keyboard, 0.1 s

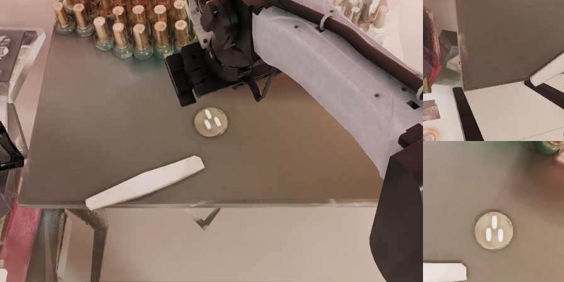R 17 571 400, -12 94 32, 92 -1 39, 91. L -275 577 274, 35 92 19, 94 -34 -4, 91. Camera 703, 2 88 47, 100 -2 0

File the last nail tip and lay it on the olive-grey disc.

-
